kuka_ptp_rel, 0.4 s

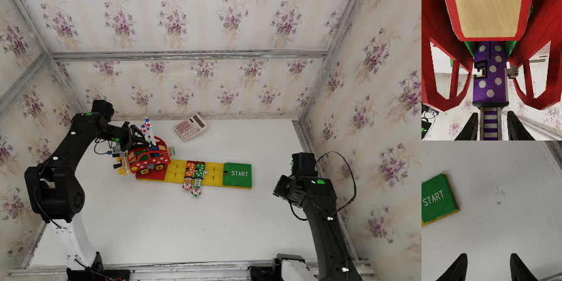R joints -7 61 55 -60 1 23, 237 -332 162, 42 -5 -91, -47 -87 -16, 50. L joints 0 114 104 -59 46 -118, 445 182 201, 26 -72 -64, 95 31 3, 33. Camera -126 -59 878, 65 -2 -76, -2 -100 1

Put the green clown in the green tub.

L: PTP_REL {A1 6.38, A2 -2.35, A3 6.01, A4 -16.30, A5 0.60, A6 11.83}
L: GRIP(29.6)
